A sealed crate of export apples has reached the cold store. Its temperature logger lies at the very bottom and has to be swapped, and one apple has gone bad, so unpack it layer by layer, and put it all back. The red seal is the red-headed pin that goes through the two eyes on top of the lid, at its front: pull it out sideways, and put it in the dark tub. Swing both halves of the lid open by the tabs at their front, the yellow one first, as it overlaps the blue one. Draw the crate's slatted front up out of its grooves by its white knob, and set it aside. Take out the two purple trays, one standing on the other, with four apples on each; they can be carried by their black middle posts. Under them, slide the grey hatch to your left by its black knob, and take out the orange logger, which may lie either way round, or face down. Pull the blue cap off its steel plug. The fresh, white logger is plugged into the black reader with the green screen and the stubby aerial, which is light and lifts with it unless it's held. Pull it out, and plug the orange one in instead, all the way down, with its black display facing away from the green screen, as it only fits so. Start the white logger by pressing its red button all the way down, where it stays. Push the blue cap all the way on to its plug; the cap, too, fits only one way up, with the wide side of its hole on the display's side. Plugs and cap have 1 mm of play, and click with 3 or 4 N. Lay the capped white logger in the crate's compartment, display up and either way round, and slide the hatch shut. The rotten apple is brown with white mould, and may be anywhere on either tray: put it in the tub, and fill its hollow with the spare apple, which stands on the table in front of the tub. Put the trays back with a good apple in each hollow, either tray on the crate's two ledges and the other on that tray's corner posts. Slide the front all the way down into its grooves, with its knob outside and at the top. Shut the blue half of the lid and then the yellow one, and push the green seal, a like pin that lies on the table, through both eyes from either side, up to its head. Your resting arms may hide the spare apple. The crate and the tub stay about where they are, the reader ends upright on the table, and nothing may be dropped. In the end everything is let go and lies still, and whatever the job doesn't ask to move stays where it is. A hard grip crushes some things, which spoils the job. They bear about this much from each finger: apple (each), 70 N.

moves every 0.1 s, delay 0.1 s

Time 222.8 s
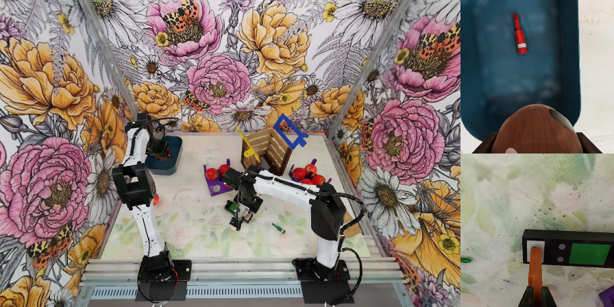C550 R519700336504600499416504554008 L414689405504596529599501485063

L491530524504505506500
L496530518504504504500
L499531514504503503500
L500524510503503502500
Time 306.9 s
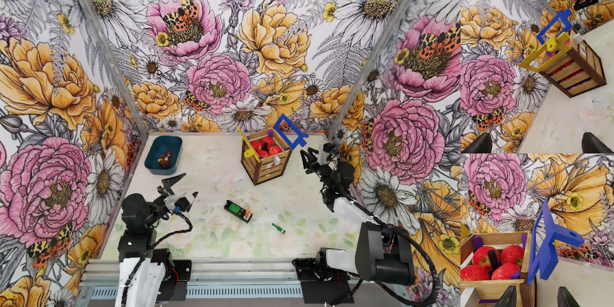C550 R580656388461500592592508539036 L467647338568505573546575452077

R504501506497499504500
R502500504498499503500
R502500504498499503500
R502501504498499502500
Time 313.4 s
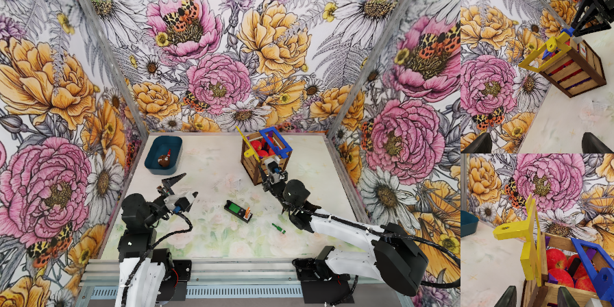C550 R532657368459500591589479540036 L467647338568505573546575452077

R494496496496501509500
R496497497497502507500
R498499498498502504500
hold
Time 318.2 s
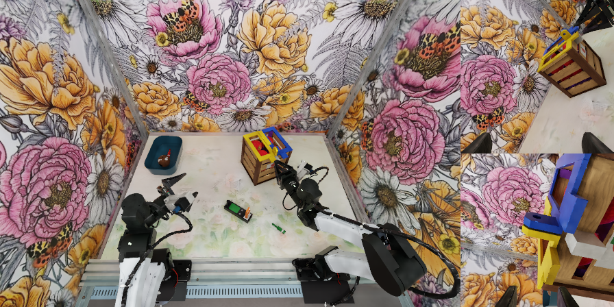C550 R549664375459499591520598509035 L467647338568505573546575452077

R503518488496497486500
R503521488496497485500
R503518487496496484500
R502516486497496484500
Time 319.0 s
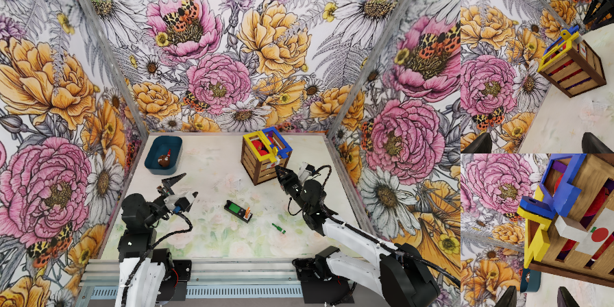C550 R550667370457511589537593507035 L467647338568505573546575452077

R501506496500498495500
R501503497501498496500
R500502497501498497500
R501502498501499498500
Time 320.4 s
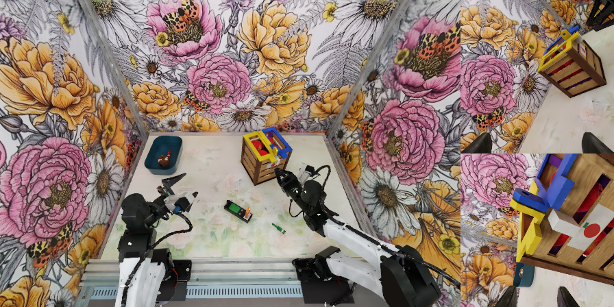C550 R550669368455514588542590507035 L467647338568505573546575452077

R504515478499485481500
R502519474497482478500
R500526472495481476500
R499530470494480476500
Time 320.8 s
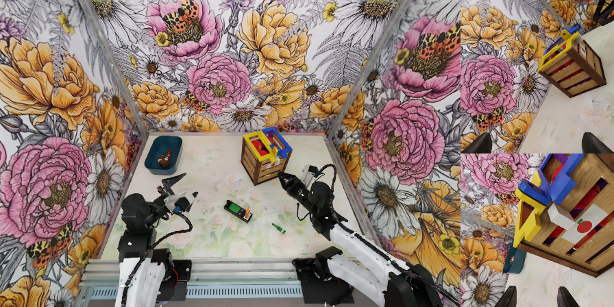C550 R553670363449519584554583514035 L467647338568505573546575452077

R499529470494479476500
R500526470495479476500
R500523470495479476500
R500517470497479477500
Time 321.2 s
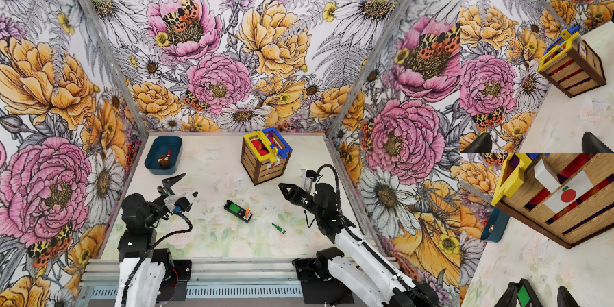C550 R554679355442536573569570520035 L467647338568505573546575452077

R501515470498479477500
R502516469497479477500
R503516469497479477500
R504516469497479477500
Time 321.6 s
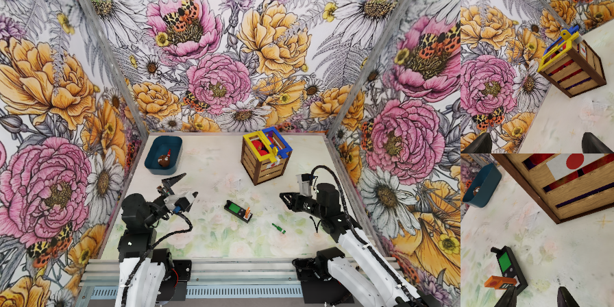C550 R555684347440551561578553533035 L467647338568505573546575452077

R505516469497480478500
R505516468497480478500
R506515468497480478500
R507515469497481477500
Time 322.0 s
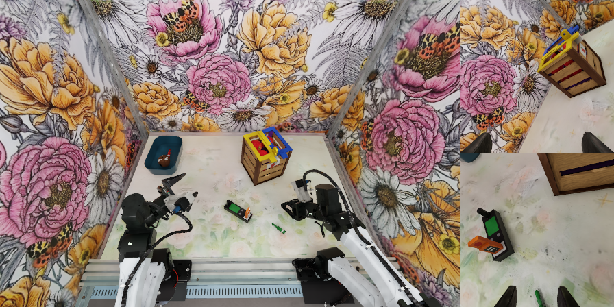C550 R557690338443567547581535548035 L467647338568505573546575452077

R507515470497481477500
R508515470497481477500
R510515471497482477500
R511514471497483476500
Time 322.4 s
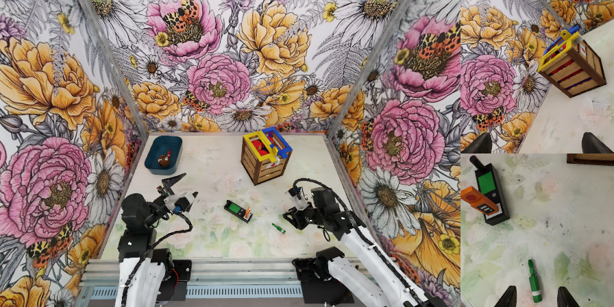C550 R558695331449578537576521561035 L467647338568505573546575452077

R512514471497483476500
R512513473497484477500
R512508481498490483500
R508509490499494488500
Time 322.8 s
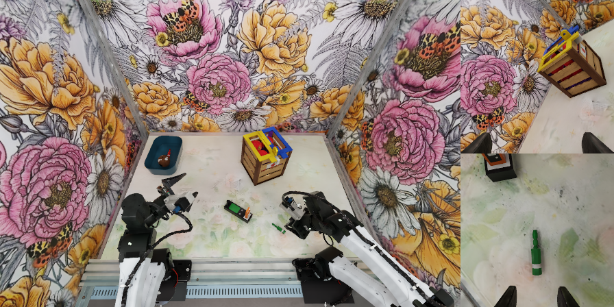C550 R560700323461588527566506575035 L467647338568505573546575452077

R505509496499497492500
R501512498499498494500
R500514498498499496500
R499514498498499496500
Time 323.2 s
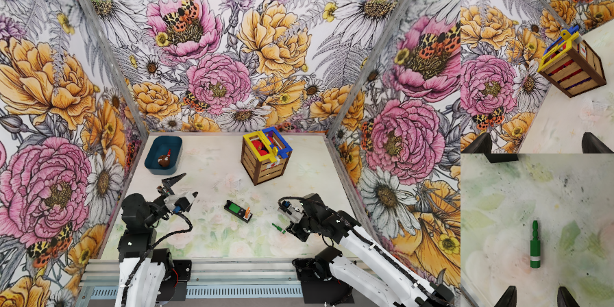C550 R561702321466591526563501578035 L467647338568505573546575452077

R499511500
R498509500
R498510500499500498500
R499509499
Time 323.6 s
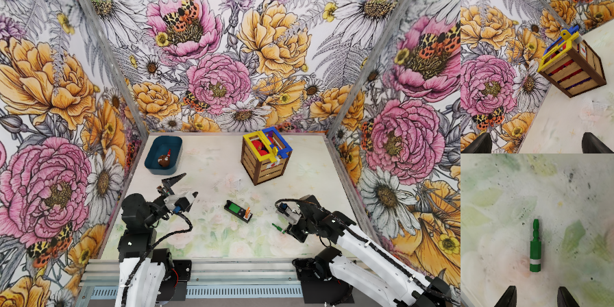C550 R560706322468591525561499579036 L467647338568505573546575452077

R499506499
R500503499
R500502498
R501502498
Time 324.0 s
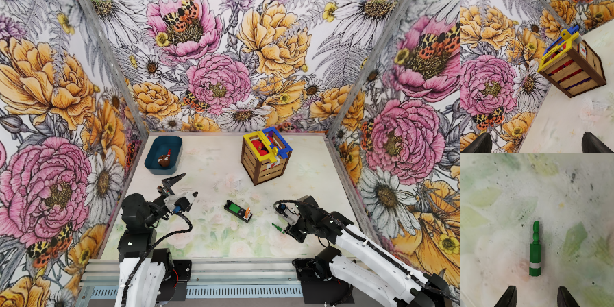C550 R560707322468591526561499579036 L467647338568505573546575452077

R501502497
R501502497
R501502497
R501501498
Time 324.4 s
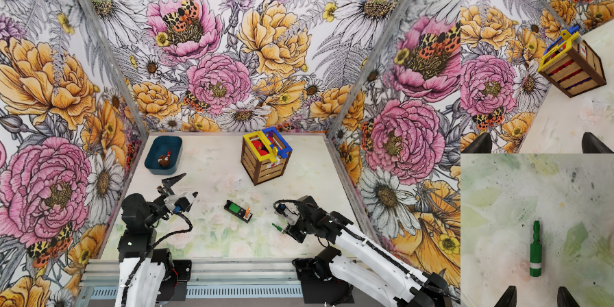C550 R559707322469592525562499579036 L467647338568505573546575452077

R501501498
R501501498
R501501498
hold
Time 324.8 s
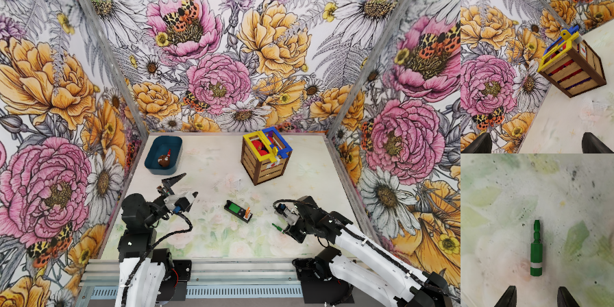C550 R560708321469592525562500578036 L467647338568505573546575452077

hold
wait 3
R499506501
R497512502
R496517503
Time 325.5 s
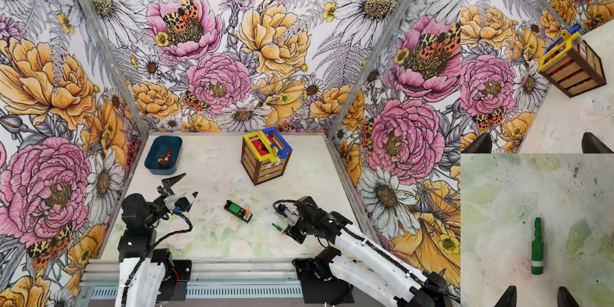C550 R560709321470592524562500579036 L467647338568505573546575452077

R494518506
R491516510503500502500
R490514512504500503500
R488513514504500503500
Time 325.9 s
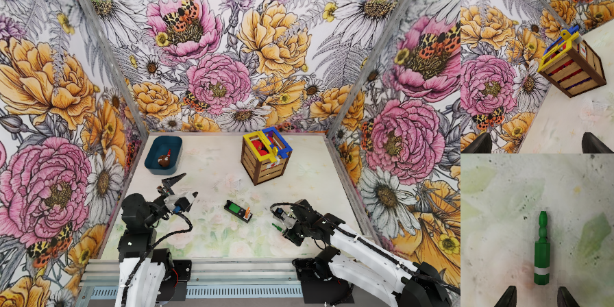C550 R560716320472594521561501579036 L467647338568505573546575452077

R488513514504500503500
R489507513505500503500
R492503510504501503500
R498503504502501501495
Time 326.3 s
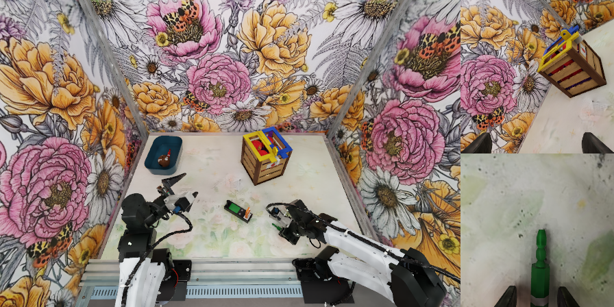C550 R557720323471593522561500579036 L467647338568505573546575452077

R500503501501501501495
R501503500500501500490
R501503500500500500490
R501503500500500499490
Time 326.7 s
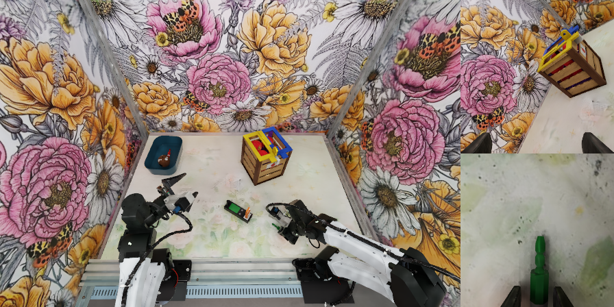C550 R556720323469592523561500579026 L467647338568505573546575452077

R502503500500500499490
R502503499500500499490
R502503499499500499492
R503503499499500499493
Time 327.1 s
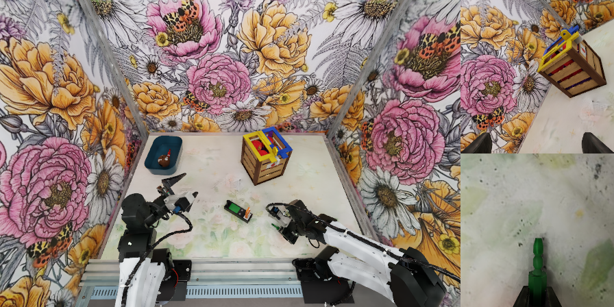C550 R556720324468592524561500579014 L467647338568505573546575452077

R503503498499500499495
R502502498500500499495
R502482497499500499505
R503463497
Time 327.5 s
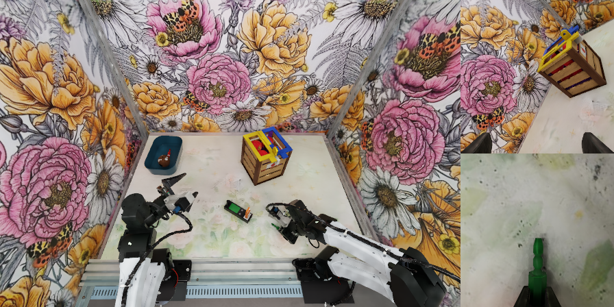C550 R556720324469592524561500579013 L467647338568505573546575452077

R503463498
R498470502
R499486499
R499492499
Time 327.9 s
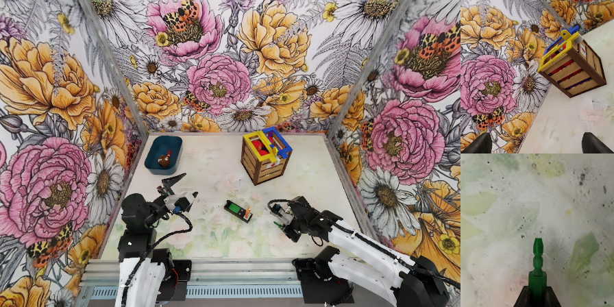C550 R557713322471593522562500579013 L467647338568505573546575452077

R497490502
R496489504502500502500
R495489505503499503500
R495490506503499503500
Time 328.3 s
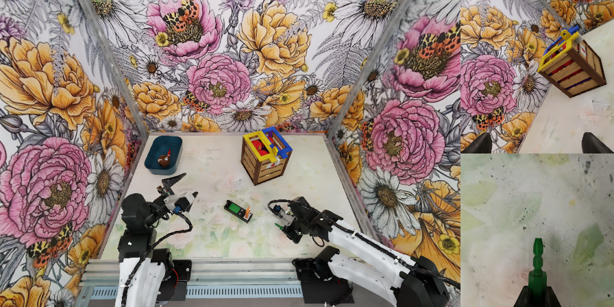C550 R558713322472594521562500579013 L467647338568505573546575452077

R496494504
R497497501
R498499500
hold
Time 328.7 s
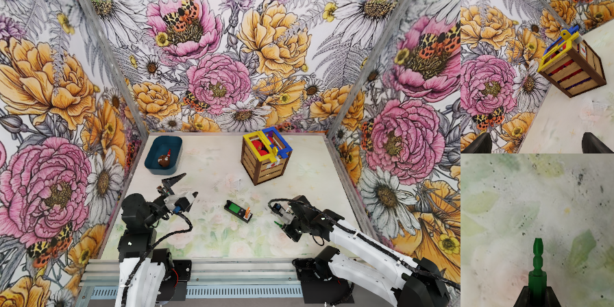C550 R557711323471593523562500579013 L467647338568505573546575452077

hold
hold
hold
hold
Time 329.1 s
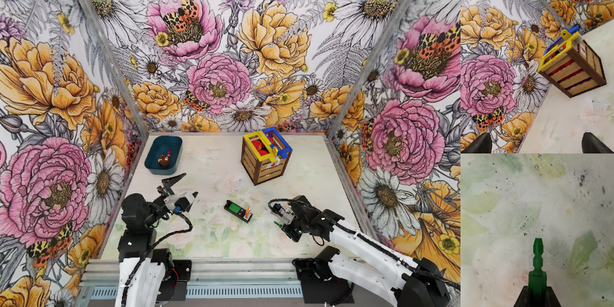C550 R557711323470593523561500579013 L467647338568505573546575452077

hold
R503489515506494499500
R506479529511488498500
R508470539515482498500
R507470540516477496500
R507473537516474496500
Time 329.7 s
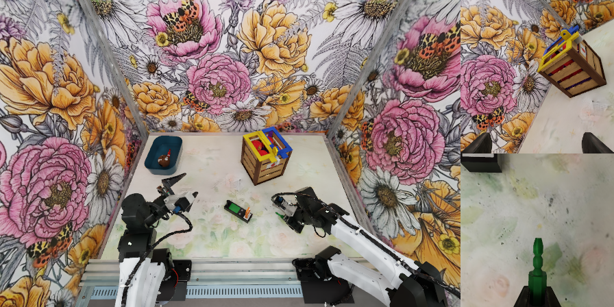C550 R559702334468589533553489584013 L467647338568505573546575452077

R505473537516472495500
R505472538517472496500
R503470539518472496500
R503470539518472497500
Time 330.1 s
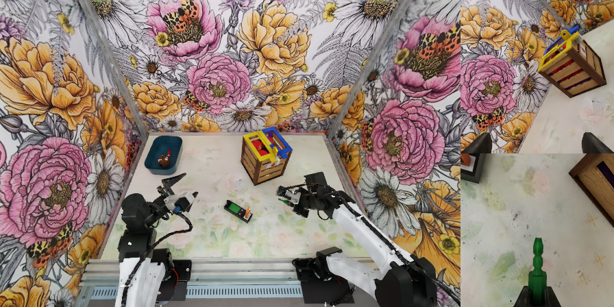C550 R563692347464584539533472590013 L467647338568505573546575452077

R502470538518472497500
R501469538518472497500
R500468538518473498500
R499466537517473498500
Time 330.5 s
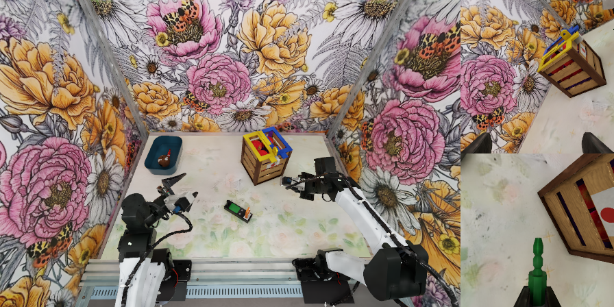C550 R565683359457579545513456589013 L467647338568505573546575452077

R499465536517474498500
R498464533516474498500
R498464530515475498500
R499466530514476499500
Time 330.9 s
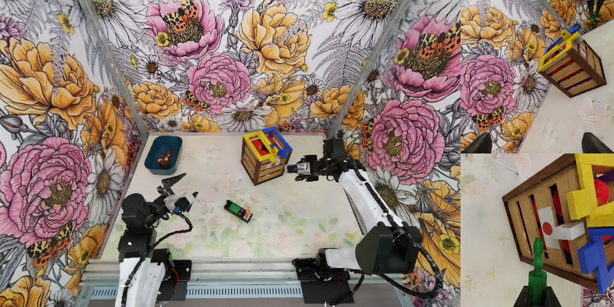C550 R567667376448569551489436576013 L467647338568505573546575452077

R500468531514477499500
R504484531512483500500
R507498529509489501500
R509508526507493502500
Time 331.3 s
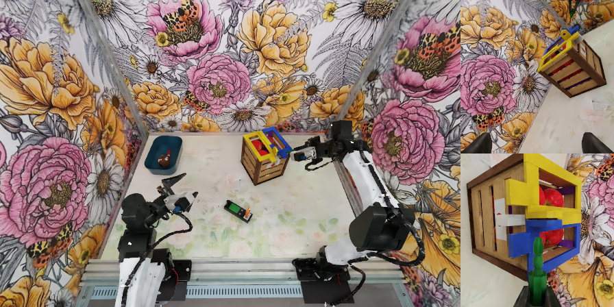C550 R569657387441561552476424561013 L467647338568505573546575452077

R508507523506496503500
R499506521505497503500
R491506516504498503500
R487508514502498503500
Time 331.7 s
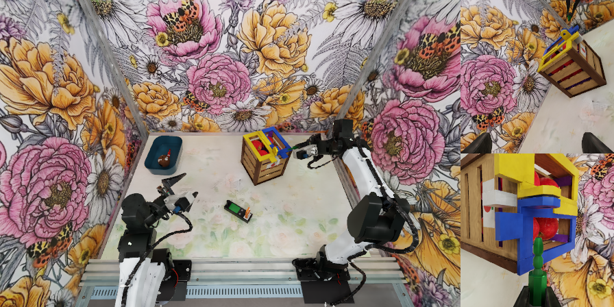C550 R572658393439557555475420555013 L467647338568505573546575452077

R487511512
R488516510498500503500
R490518508497501503500
R491519507496501503500
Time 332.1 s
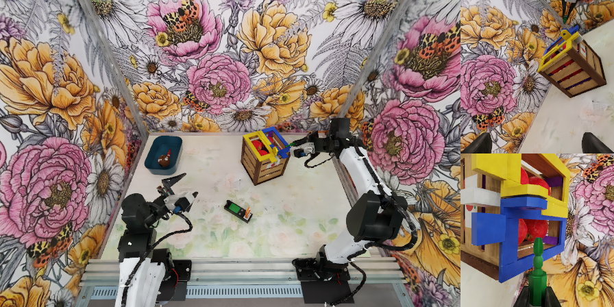C550 R569658396438554557475417551013 L467647338568505573546575452077

R491519507496501502500
R492520507495502502500
R495520506495502502500
R497520504494502502500
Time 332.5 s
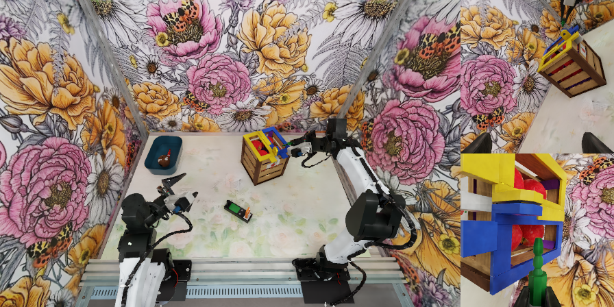C550 R567658398437552557475416549013 L467647338568505573546575452077

R499519503494502501500
R499519502494502501500
R499519502493502501500
R499519502493502501500
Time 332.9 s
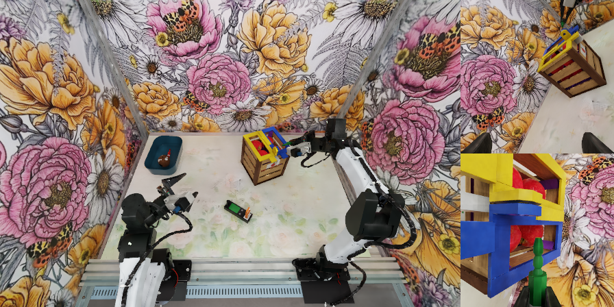C550 R567658398437552558476416549013 L467647338568505573546575452077

R499517501494502501500
R499511499496501501500
R499504499
hold
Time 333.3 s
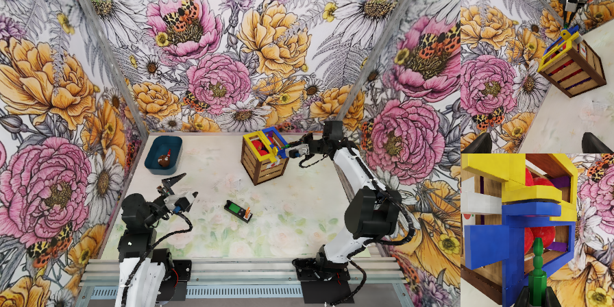C550 R566663398437555556477419554013 L467647338568505573546575452077

hold
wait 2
R498499499
R496499499
R495499498500499500500
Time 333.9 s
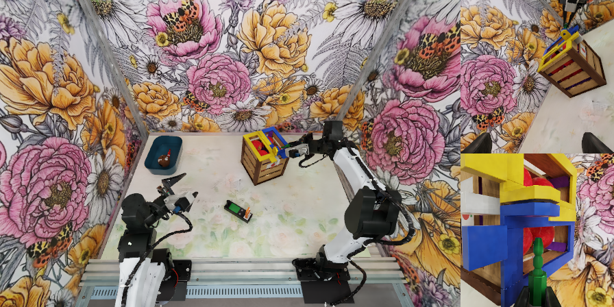C550 R566663398437554556477419554013 L467647338568505573546575452077

R495499498500498499500
R495499497
R495499497
R494499497500498499500
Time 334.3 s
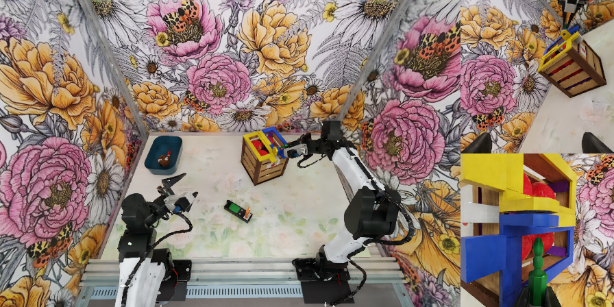C550 R564663398436554555477419554013 L467647338568505573546575452077

R495499497
R497499497
R499499498
R500498498
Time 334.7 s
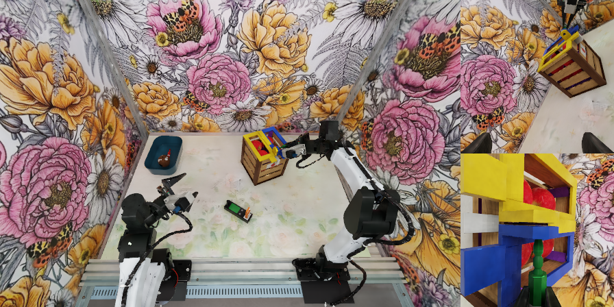C550 R562663398436555554476419553013 L467647338568505573546575452077

R501498498
R501498498
R501498498
R501498498
R500498499
R500497499
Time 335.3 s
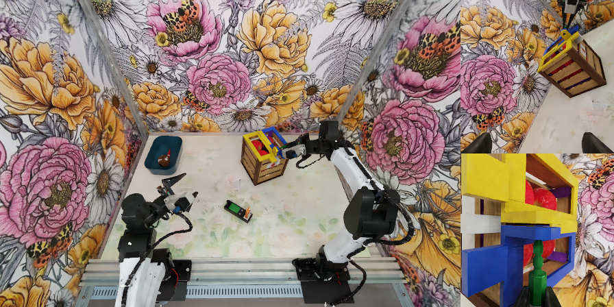C550 R562663397436555553476420554013 L467647338568505573546575452077

R500497500
R500497500
R500497500
R500497500
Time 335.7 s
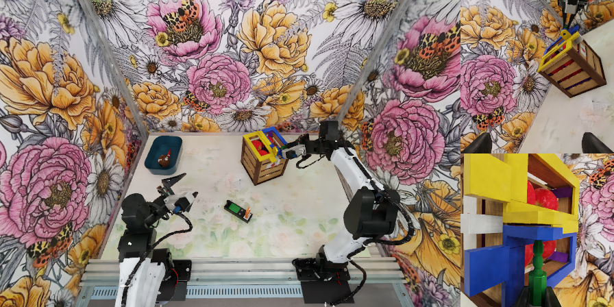C550 R562664397436556553475420554013 L467647338568505573546575452077

R500497500
R500497500
R500497500
R500497500
R500497500
R500497500
R500497500
R500497500
R500497500
R500498500
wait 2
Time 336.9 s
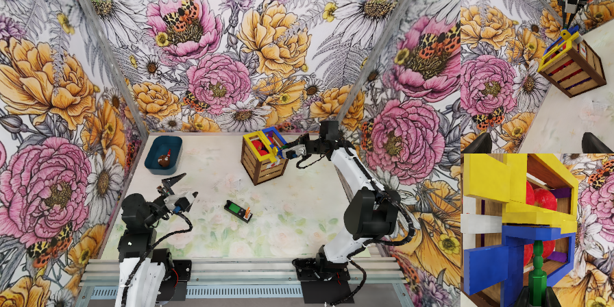C550 R562663397436555554475419554013 L467647338568505573546575452077

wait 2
R497499500501499501500
R494499499
R494499499501498501500
R495500499
R496501499
R496502499
R496502499
R496502499
R497502499
R497502499
R497502499
R497502500
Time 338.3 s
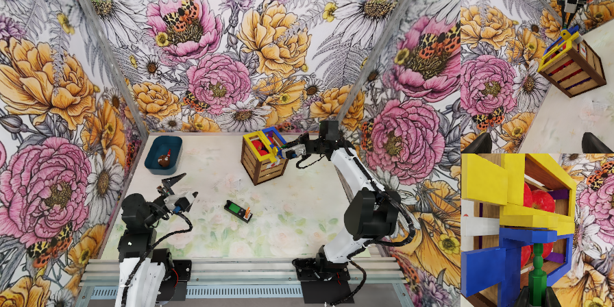C550 R562662397436555554475419553013 L467647338568505573546575452077

R497502499
R497501499
R498500498
R496501497
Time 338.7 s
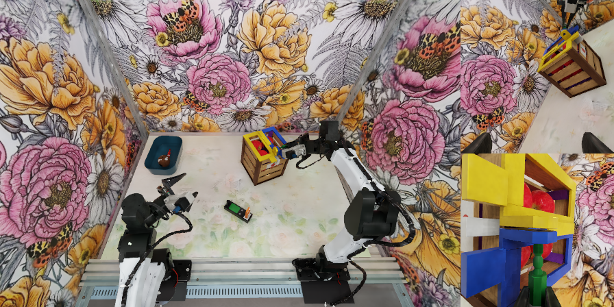C550 R562662397436554554475419552013 L467647338568505573546575452077

R495501497
R496500497
R497500498
R498500499
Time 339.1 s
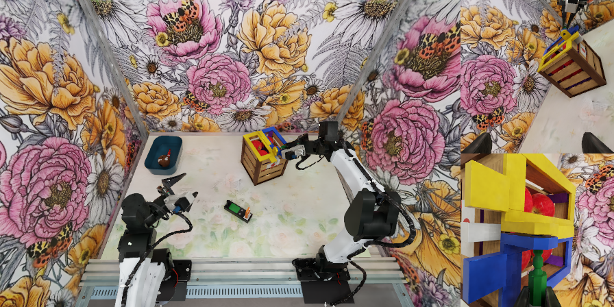C550 R561662396435554553475418552013 L467647338568505573546575452077

hold
hold
hold
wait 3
R504500501
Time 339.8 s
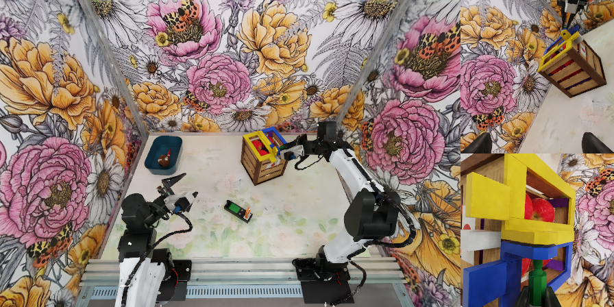C550 R559662396434554552474419552013 L467647338568505573546575452077

R505500502
R505500502
R505500502
R505500502
R504500502
R503500501
R502500501
R502500501
R502500501
R502500501
R502500501
R502500501
R502500501
R502500501
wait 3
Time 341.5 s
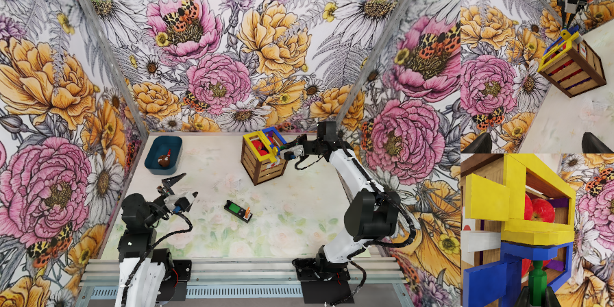C550 R559662396434554552475419552013 L467647338568505573546575452077

hold
R498500499
R495500497500501499500
R493500496500502499500
R490500494
R490500495
R488500494499500501500
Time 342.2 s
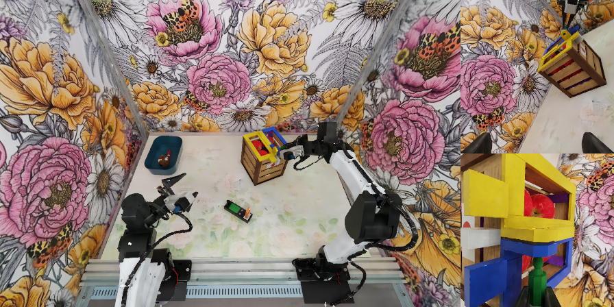C550 R560662395437555555475419553013 L467647338568505573546575452077

R487501493499501501500
R487500493
R489500495
R491500496
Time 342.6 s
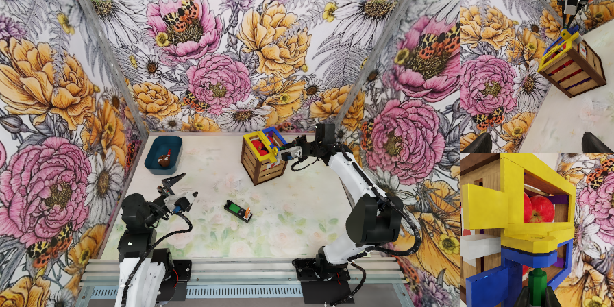C550 R559662395439555557477419553013 L467647338568505573546575452077

R491501496
R491501496499497501500
R491501496500497501500
R492500497
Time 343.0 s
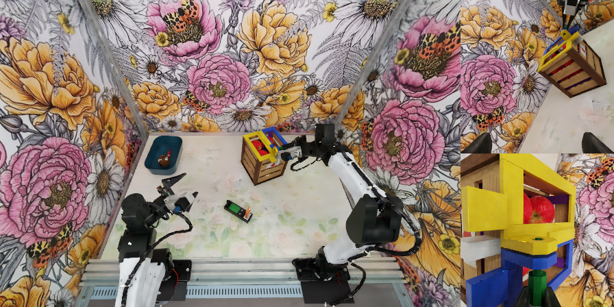C550 R558662394439555557477419554013 L467647338568505573546575452077

R494500497
R497500498
hold
hold
